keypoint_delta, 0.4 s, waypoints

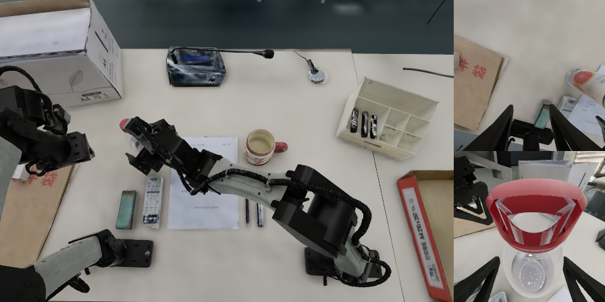R -237 592 243, -82 36 46, 49 1 87, 93. L -385 581 195, -6 99 16, 95 1 30, 55. Camera 728, 0 94 34, 100 0 0

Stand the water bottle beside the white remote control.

R536469479499503496503503504 L500500500504500501496500499
